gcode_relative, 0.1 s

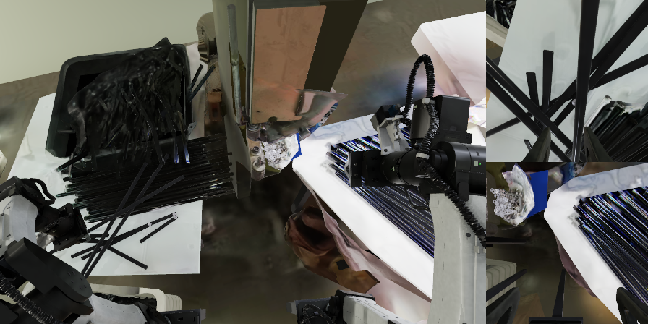R 281 -275 289, 44 0 -90, 0 -100 0, 94. L 245 434 56, -1 -7 -100, 87 49 -4, 34. Camera 54 12 798, 45 -3 -89, -7 -100 0

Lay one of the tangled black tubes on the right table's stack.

T1 G91 G1 X-0.5 Y2.4 Z-0.8 A-0.1 B0.1 C0.5 S94.0
T2 G91 G1 X0.0 Y-0.1 Z-4.2 A0.0 B0.0 C0.0 S33.2
